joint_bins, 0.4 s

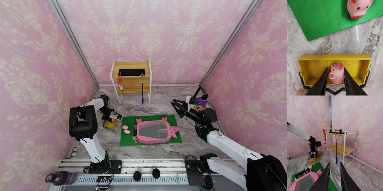R joints 14 66 26 49 -38 6, 308 -125 291, 61 78 12, 79 -62 -1, 25. L joints 9 111 71 -54 8 114, 321 329 24, -6 -15 -99, -96 27 2, 37. Camera -51 64 797, 63 0 -77, 0 -100 0

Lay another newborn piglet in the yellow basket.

128 128 128 128 128 128 68 122 114 122 112 157 117 101
